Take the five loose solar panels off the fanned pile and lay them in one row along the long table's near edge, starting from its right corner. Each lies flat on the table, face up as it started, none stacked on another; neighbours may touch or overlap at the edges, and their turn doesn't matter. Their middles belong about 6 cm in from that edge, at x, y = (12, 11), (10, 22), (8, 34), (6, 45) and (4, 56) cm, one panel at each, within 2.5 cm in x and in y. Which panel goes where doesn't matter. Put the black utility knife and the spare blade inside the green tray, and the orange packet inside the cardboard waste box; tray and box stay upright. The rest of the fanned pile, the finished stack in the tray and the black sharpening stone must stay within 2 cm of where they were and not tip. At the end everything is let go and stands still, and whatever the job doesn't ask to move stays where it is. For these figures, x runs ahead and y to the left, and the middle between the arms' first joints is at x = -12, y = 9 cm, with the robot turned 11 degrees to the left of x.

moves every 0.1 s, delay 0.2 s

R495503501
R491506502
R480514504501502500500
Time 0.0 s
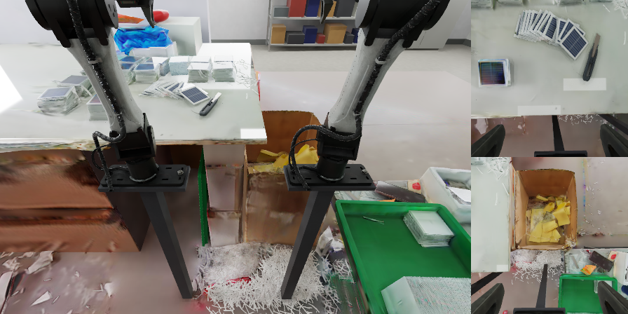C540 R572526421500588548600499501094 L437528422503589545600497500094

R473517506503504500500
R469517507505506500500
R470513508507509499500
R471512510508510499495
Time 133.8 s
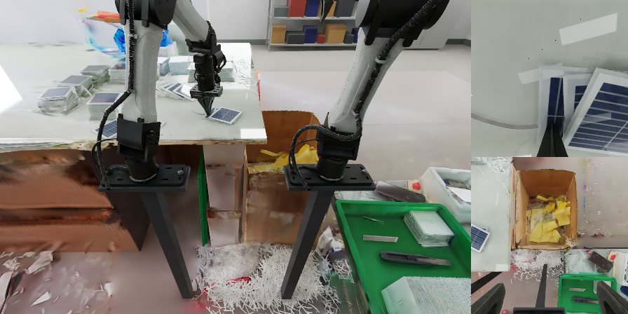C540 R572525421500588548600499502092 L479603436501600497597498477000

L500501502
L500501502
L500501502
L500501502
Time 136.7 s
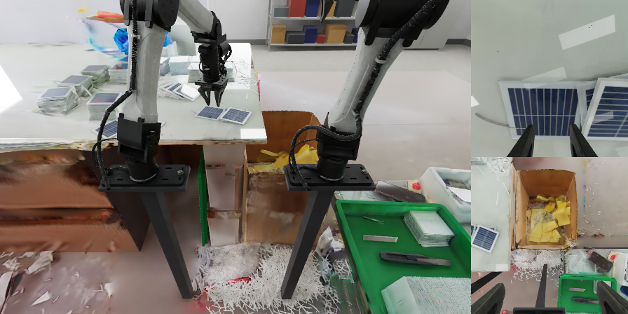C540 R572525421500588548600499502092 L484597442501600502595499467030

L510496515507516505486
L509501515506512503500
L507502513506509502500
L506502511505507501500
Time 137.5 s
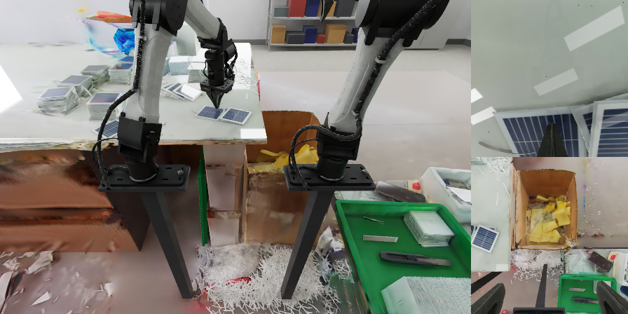C540 R572525421500588548600499502092 L487601446498600506589505454000

L503505502502505502500
L503504501502505502500
L503504500501505502500
L503503500501505502500
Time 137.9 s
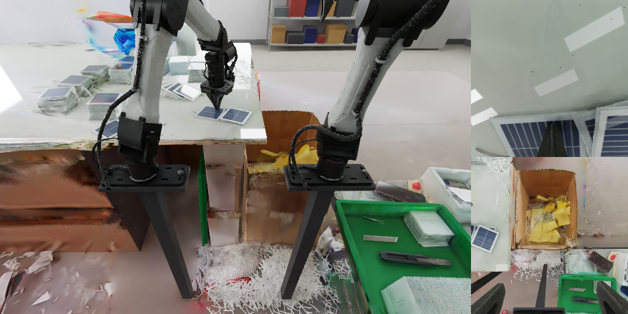C540 R572525421500588548600499502092 L487603446498600507589505454000

L502503500501505502500
L502503500501505502500
L503503500501505502500
L502504500501505502500
L502503500501505502500
L502503500501505502500
L499504496501505503500
L495503493501505503500
L488503485501505503500
L481502479500504503500
L475502473498504504500
L471502467495504505500
L468501466494504506500
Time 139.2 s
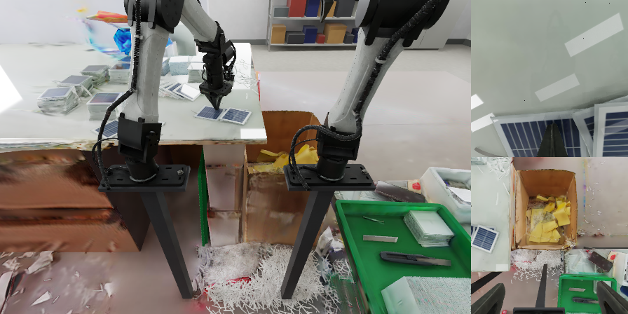C540 R572525421500588548600499502092 L486602445500599512588505453000

L468501465494504506500
L468501465494504506500
L468500465494504505500
L468498465494504505500
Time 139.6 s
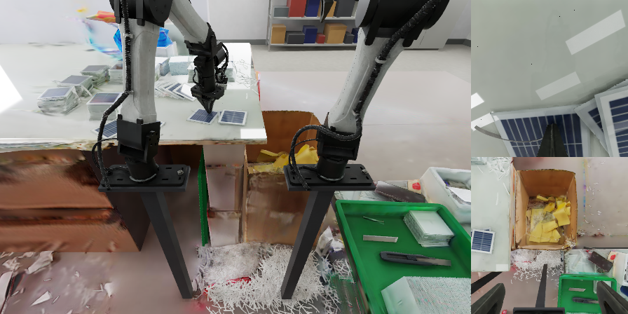C540 R572525421500588548600499502092 L479602438500599511588506452000

L469497465494504505500
L470499466495504505500
L471498467495504505500
L471497467495504504500
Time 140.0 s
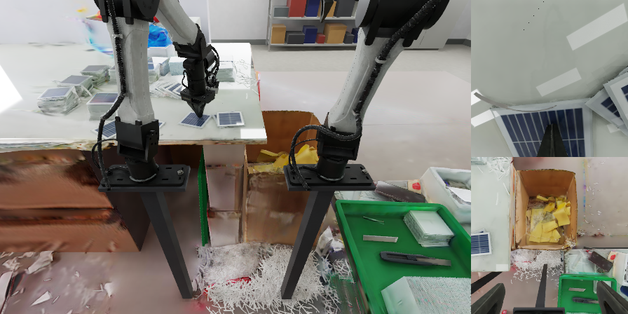C540 R572525421500588548600499502092 L471602430498600509588506453000

L471498468495504504500
L471499468496504504500
L472499468496505504500
L472500468496505504500
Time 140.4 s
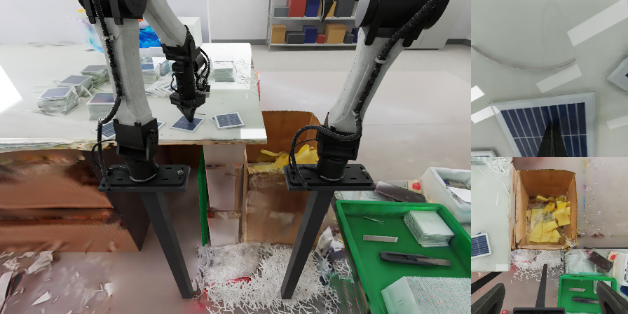C540 R572525421500588548600499502092 L463602423497600507588506453000

L473501469496505504500
L479501475496505504500
L482501476495505504500
L484500477495505504500
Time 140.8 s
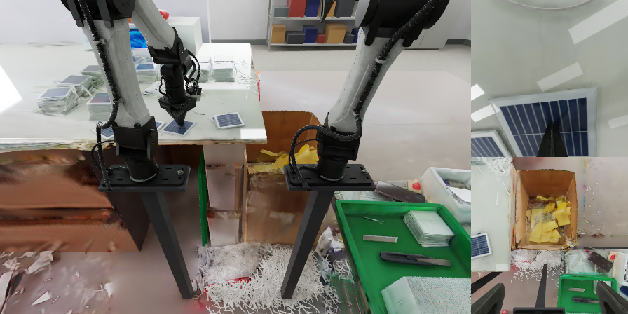C540 R572525421500588548600499502092 L456602417497600507588506453000

L484499476495504504500
L484498476495504504500
L486499478495504504500
L487499478495504504500
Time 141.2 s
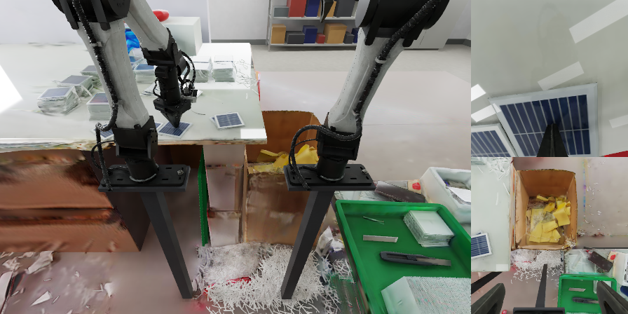C540 R572525421500588548600499502092 L453602414497600508588506452000

L487499478495504504500
L487499478495504504500
L488498479494503504500
L490498481494503503500
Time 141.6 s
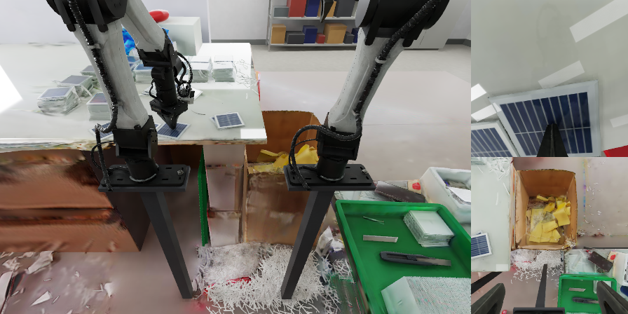C540 R572525421500588548600499502092 L451602412497600508587507452000

L492498483494503503500
L493498483495503503500
L494497483495503503500
L500500500500500500500
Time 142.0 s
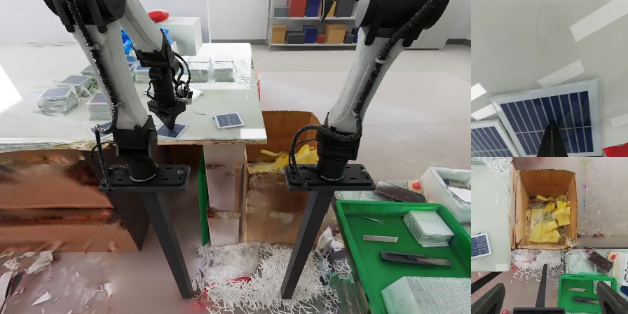C540 R572525421500588548600499502092 L450602411496600507587507452000

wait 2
L499499499
L499498499
L499498499
L499498500
L499498500
L499498500
L499498500
L499498500
L499498500
L499498500
L499498499
L499492500
L500487500
L505478503500499501500
L511468506500497500500
L520466512500489499500
L527469516500483498500
L533479516498478498500
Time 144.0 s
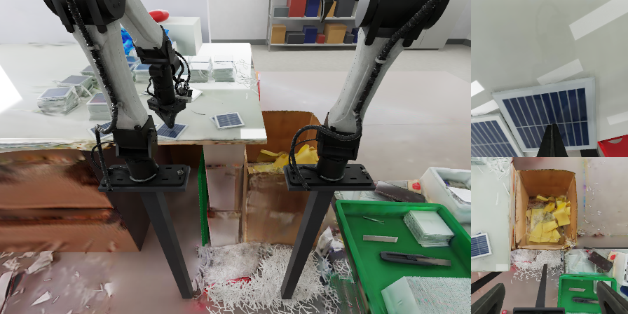C540 R572525421500588548600499502092 L451600412496600506589506455000

L536487515496475497500
L539489516497473497500
L541488518498472496500
L542486519499471496500
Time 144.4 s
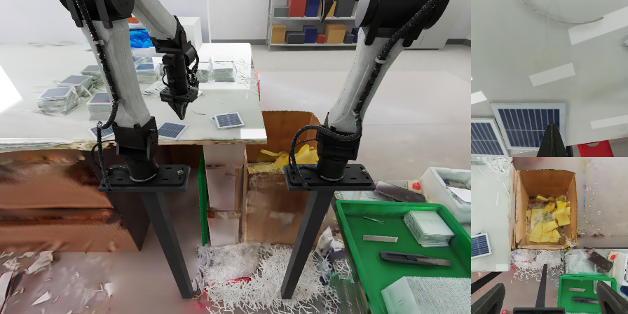C540 R572525421500588548600499502092 L460596418496600503596504471000

L542487518498471496500
L530487511498479497500
L527490509498480497500
L524492507498480497500
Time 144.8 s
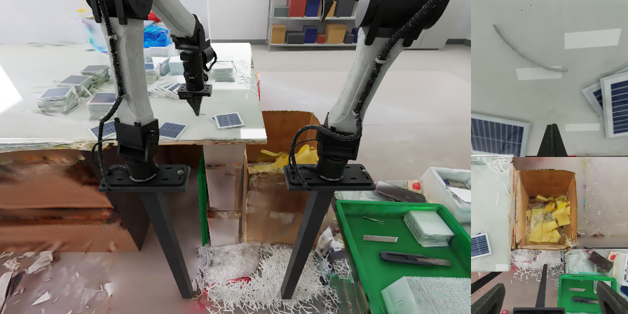C540 R572525421500588548600499502092 L472597425498600501600502497000

L523492507498483497500
L519496505499489498500
L514498503500494498500
L511500503501497499500
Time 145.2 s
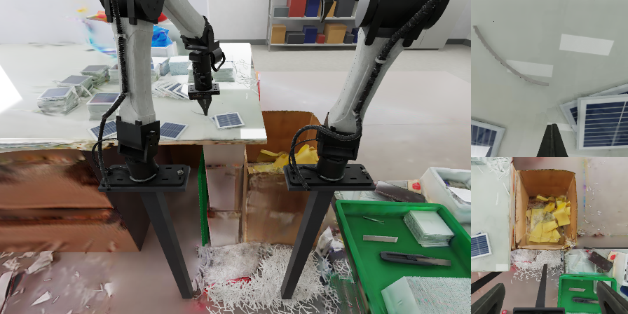C540 R572525421500588548600499502092 L478598428500600499599500515000

L511500505
L511499506
L510499504
L509500503
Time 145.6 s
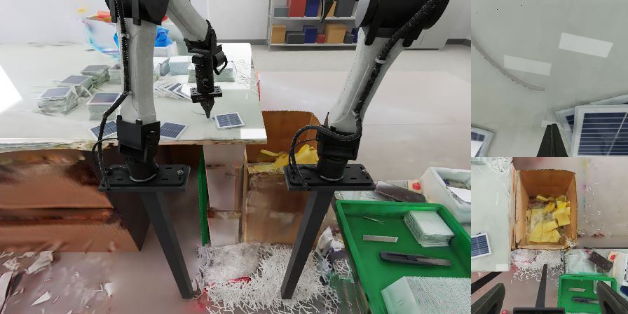C540 R572525421500588548600499502092 L479601428500600497598501520000

L508501502
L506502501
L505500499
L505500499
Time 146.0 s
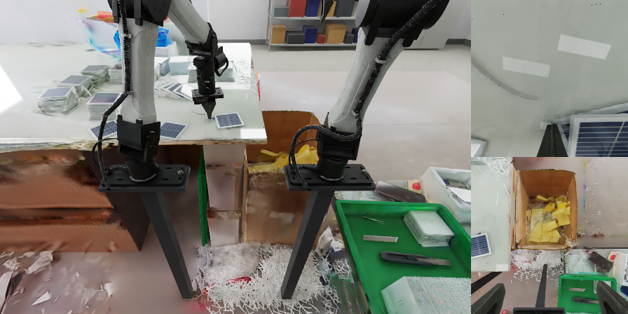C540 R572525421500588548600499502092 L480602429501600499598500521000

L505500498
L505500498
L505500498
L505500498
L505500497
L505500497
L503495498
L501491499
L505491500500500499500
L508492501
L511492501500498499500
L511492501
L511495501
L510498501
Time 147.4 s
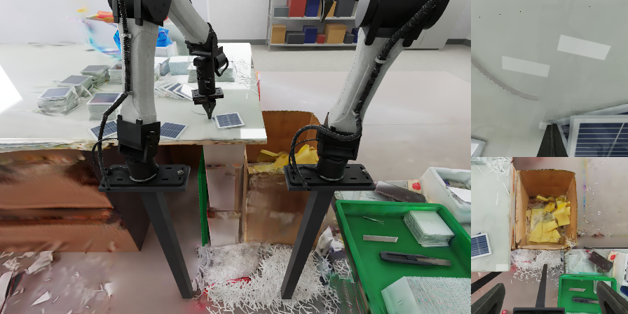C540 R572525421500588548600499502092 L480603429501600499597500522000

L509500501
L509500501
L509500501
L509499501
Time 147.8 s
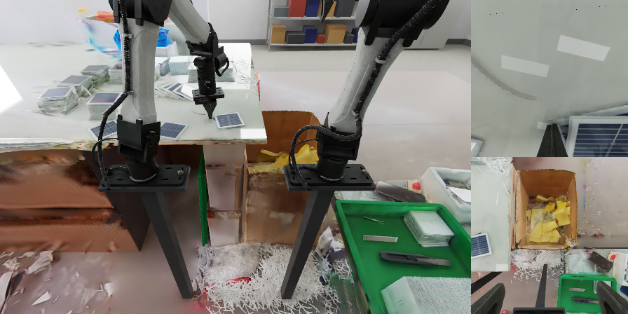C540 R572525421500588548600499502092 L481603429501600499597500524000

L509499501
L509499501
L509500501
L509499501
L509499501
L508496501
L507492501
L507489500
L506486500
L506486500
L506486500
L506486500
L506486501
L505488501
L504491500
L502493499
L502493500
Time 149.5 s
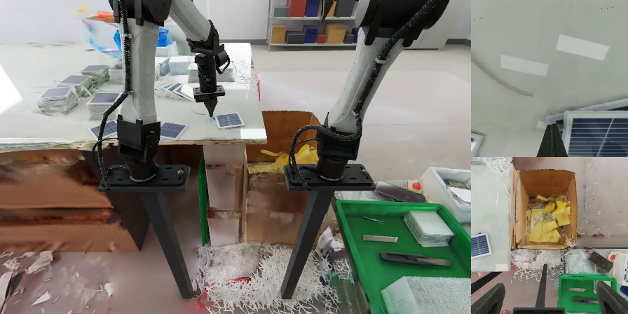C540 R572525421500588548600499502092 L482601429501600498597499524000

L503493500
L503493501
L503493501
L502493502
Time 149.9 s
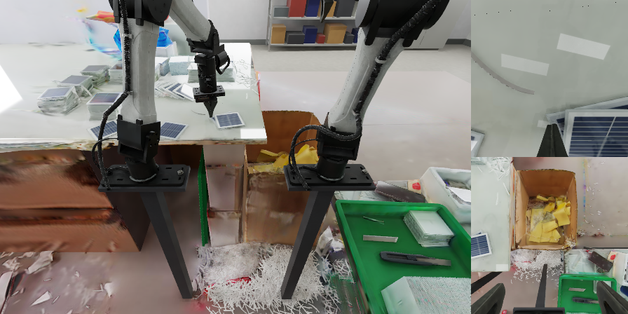C540 R572525421500588548600499502092 L482601429501600498597500523000

L502493502
L502493502
L502493502
L502494502
L502494502
L502494501
L502494502
L502494502
L502494502
L502495501
L502495501
L502495501
L501495502
L501495502
L501498502
L502501502
L502502502
L502505502
L502508503
L502508503
L502508503
L501508502
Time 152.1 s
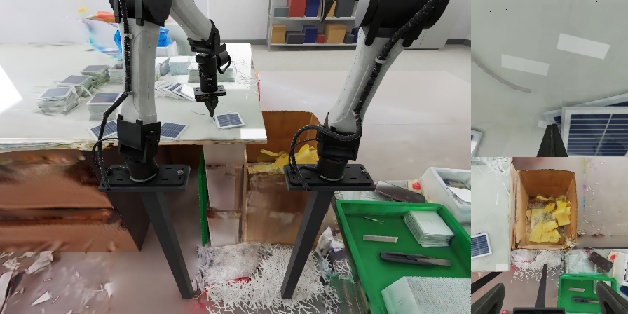C540 R572525421500588548600499502092 L482600429501600498597499523000

L501508501
L501508501
L501508501
L501508501
L500508501
L500508501
L500508500
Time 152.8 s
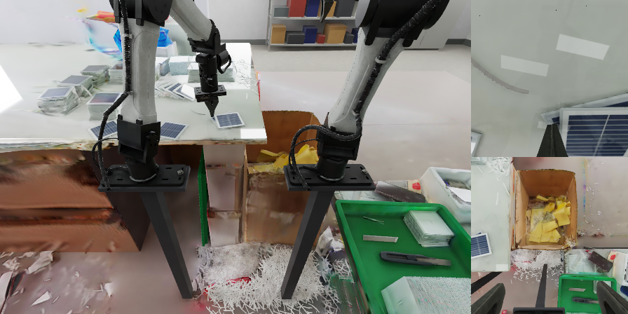C540 R572525421500588548600499502092 L483600429501600499597499522000

L499508499
L499508498
L499508498
L499508498
L499508498
L499508498
L499508497
L498507497
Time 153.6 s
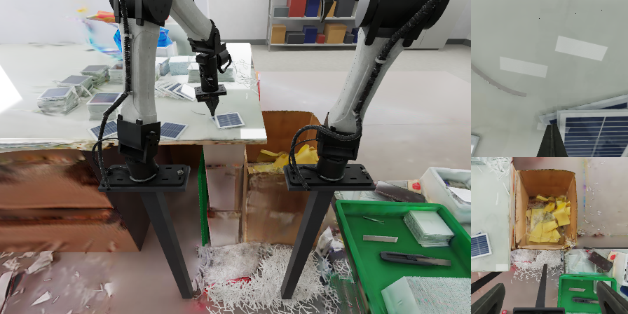C540 R572525421500588548600499502092 L483601430502600500597498522000

L499506497
L499504498
L499503498
L499503498
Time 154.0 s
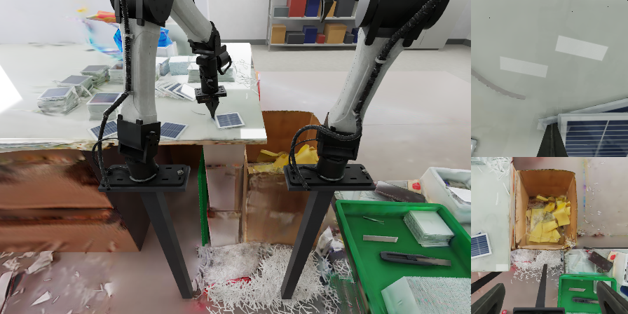C540 R572525421500588548600499502092 L483602430502600500597498522000

L498503498
L498503498
L499503498
L499503498
L497504497
L495504497
L495506497
L496507498
L496506499
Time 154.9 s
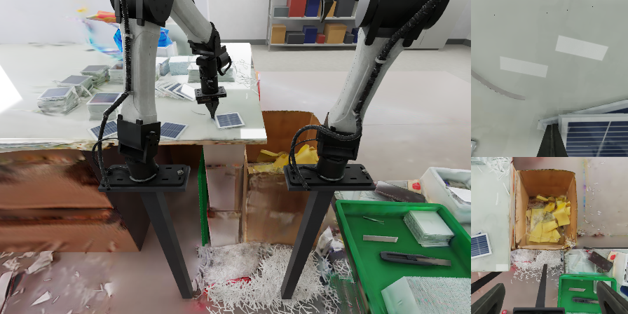C540 R572525421500588548600499502092 L483602430502600499597498522000

L497506499
L496506499
L496506499
L496506499
L496506499
L496506499
L496506499
L496506499
L497506498
L497506498499500500519
L496506498499500500519
L496506498499500500515
L493506496
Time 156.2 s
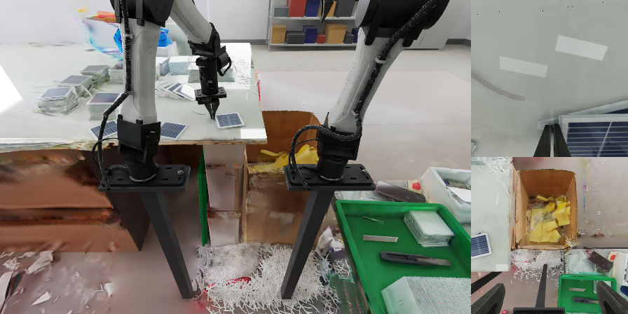C540 R572525421500588548600499502092 L484602430503600500597497522011

L493506496
L493506496
L493506496499500502519
L493506496499500502519
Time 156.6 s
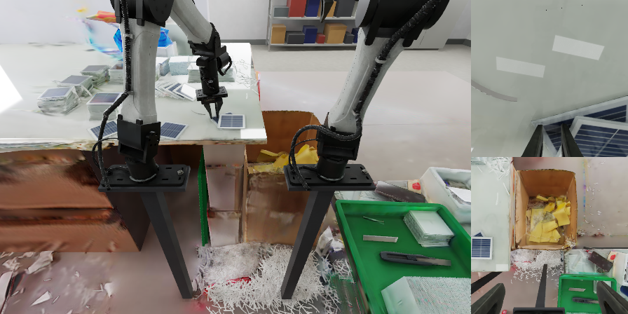C540 R572525421500588548600499502092 L484602430505600500597495522018

L490507495498500504511
L488507493498500505500
L488507493498500505500
L488507493498500505500
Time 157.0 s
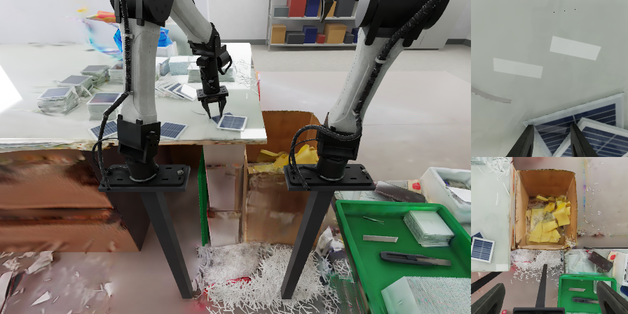C540 R572525421500588548600499502092 L486602431507600501597493522036

L488507493497500505520
L488507493497500506520
L487508492497500507530
L486508491496500507520
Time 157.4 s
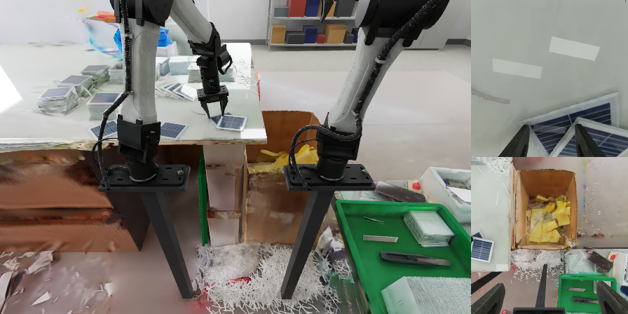C540 R572525421500588548600499502092 L486602431508600502597492522050

L485508491496500508529
L485509491496499508520
L485509490496499508511
L485509490495499508500
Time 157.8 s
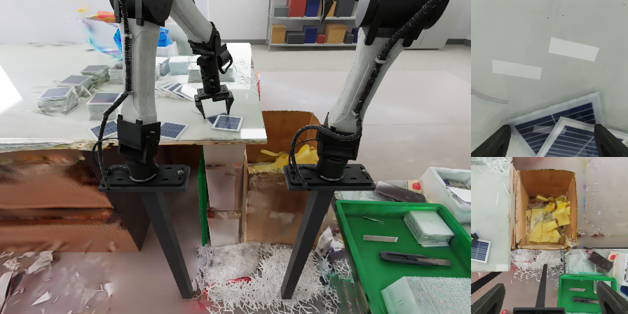C540 R572525421500588548600499502092 L486602431508600503597492521087

L485509490495499507500
L485509490495499507500
L486509490495499507500
L486509490495499506500
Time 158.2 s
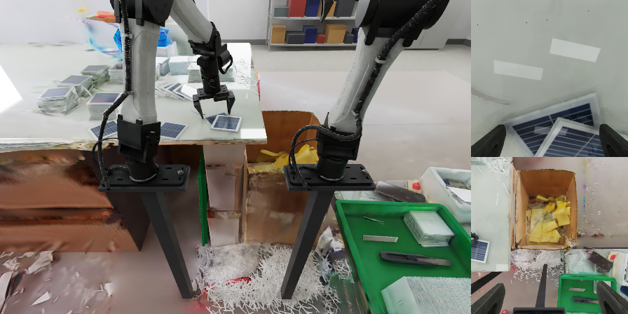C540 R572525421500588548600499502092 L486602431506600503597493521092

L486509490495499506500
L486509490495499506500
L487509490495499506500
L487509490495499506500
L487509490495499506500
L487509490495499506500
L487509490495499506500
L488508490495499506500
L488508490495499506500
L489508490495499505500
L489508490495500505500
L490508490495500505500
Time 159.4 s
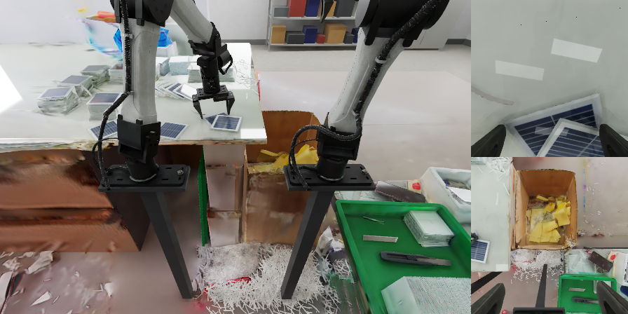C540 R572525421500588548600499502092 L485602431505600503598494521092

L491503491495500505500
L492498492495499505500
L495487494495499505500
L498475498495499504500
L499470500498502503488
L499470501500506502488
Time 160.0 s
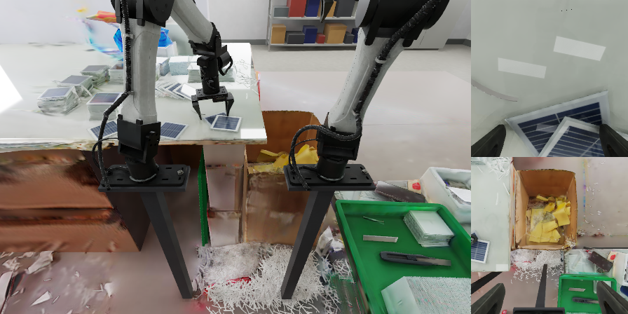C540 R572525421500588548600499502092 L484602430503600500598497522093

L496478495500511502471
L496479494501515501478
L496479496503518500467
L496479494504520499478
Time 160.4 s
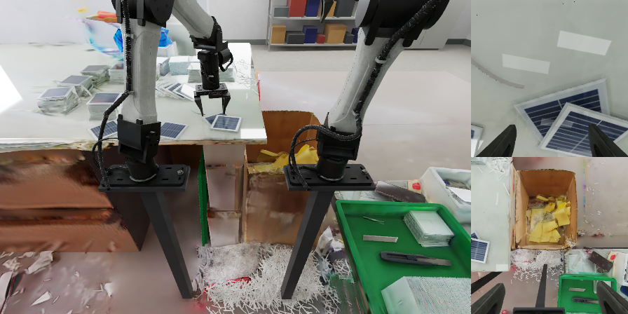C540 R572525421500588548600499502092 L484599429501600495598500518066

L494481492504521499467
L494483491504521500478
L494487493504520500471
L495490495504518499482
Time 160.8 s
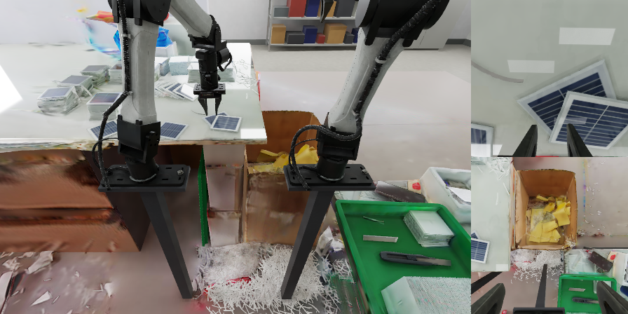C540 R572525421500588548600499502092 L483598426501600495600499501024

L497494499505513499495
L499497504506509498500
L501497507507506498500
L502497509507504498500
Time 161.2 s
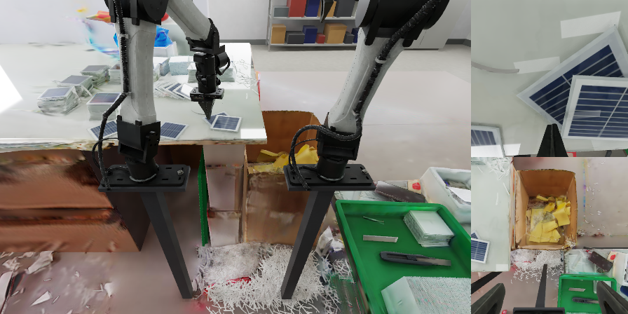C540 R572525421500588548600499502092 L481600422499600492599500487000

L502496510507503498500
L502497509506502498500
L501498508506502499500
L501500508505502499500
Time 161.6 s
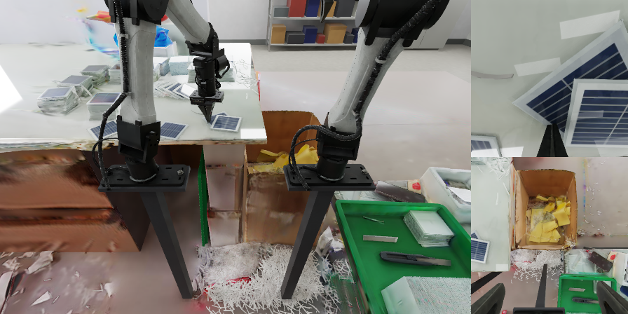C540 R572525421500588548600499502092 L481602422500600493599499484000

L501499508505502499500
L501499507504502499500
L500499506504502499500
L500498506504502499500
L500498506504502499500
L500498506504502499500
L500499506504502499500
L501498506504502499500
L500498506504502499500
L500498506504501499500
L500496506504501499500
L500495506504501499516
L500494506504501499516
L501494507504501499513
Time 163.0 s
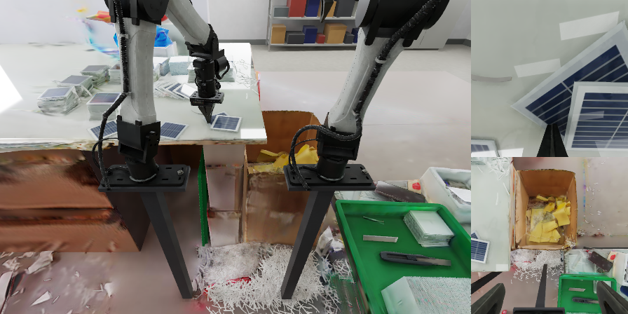C540 R572525421500588548600499502092 L481602422500600494599499484001

L499495506504501500500
L499495506504501500500
L499495506504501500500
L499495506504501500516
